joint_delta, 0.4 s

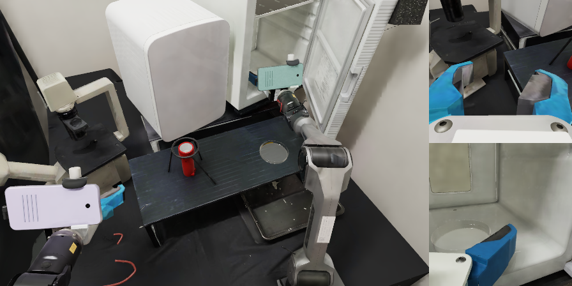R joints -22 115 -85 -28 -26 160, 645 -495 268, 97 -25 -4, -25 -97 4, 115. L joints -24 56 -61 11 39 125, 342 145 269, 86 -31 -40, -34 -94 0, 70. Camera -121 37 839, 63 -27 -73, -39 -92 0

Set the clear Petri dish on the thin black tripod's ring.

R513536456497524505499 L500500500500500500501
